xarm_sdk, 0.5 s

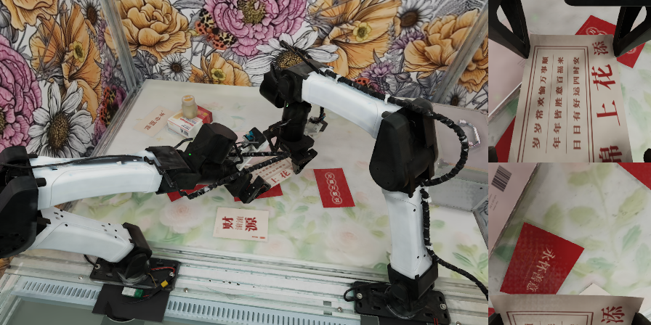R 289 -30 131, -4 4 -100, -75 -66 1, 90. L 221 49 144, 52 -59 -61, -75 -66 1, 94. Camera -246 20 723, 65 7 -76, 11 -99 0
right.set_servo_cartesian([288.7, -29.9, 131.2, 179.6, 3.3, -48.9])
right.set_gripper_position(798)
left.set_servo_cartesian([220.6, 48.6, 143.6, 179.2, -52.1, -47.9])
left.set_gripper_position(840)

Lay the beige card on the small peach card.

right.set_servo_cartesian([288.9, -29.9, 131.3, 179.6, 3.3, -48.8])
right.set_gripper_position(746)
left.set_servo_cartesian([219.9, 49.7, 137.5, 179.1, -51.6, -47.8])
left.set_gripper_position(850)
